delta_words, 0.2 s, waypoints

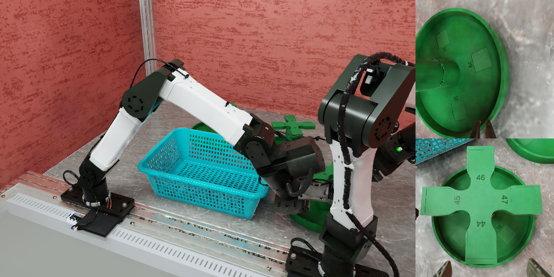R 354 470 679, -41 81 43, 73 1 69, 67. L 225 545 641, 55 79 26, -28 47 -84, 6. Camera 618, 0 49 87, 100 1 0

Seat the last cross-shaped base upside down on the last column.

R up 3 tipaway 0 open 1 L left 1 up 7 away 4 ccw 1 close 1
